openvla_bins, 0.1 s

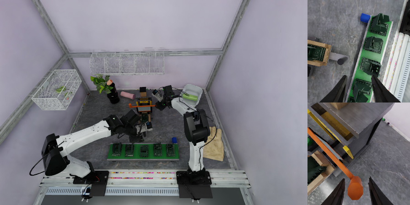R 33 16 974, -45 15 88, 68 -58 45, 42. L -74 206 768, 46 47 75, 27 73 -63, 49. Camera 884, -2 -63 -77

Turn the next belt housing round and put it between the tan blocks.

128 128 128 128 128 128 117 128 130 128 131 148 165 138
